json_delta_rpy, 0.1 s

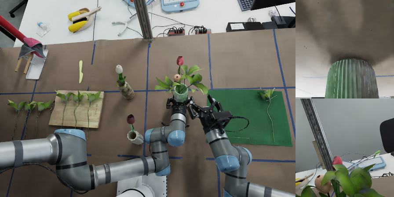R 461 -299 269, 95 24 -21, 18 -94 -28, 83. L 539 -216 65, 86 -9 -50, 10 100 -1, 72. Camera 166 -193 1093, 33 15 -93, 3 -99 -15

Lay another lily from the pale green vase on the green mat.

{"right": {"position": {"x": 9.6, "y": 2.2, "z": -2.0}, "rotation": {"roll": 0.2, "pitch": 0.0, "yaw": -0.3}, "grip": 0.94}, "left": {"grip": 0.36}}
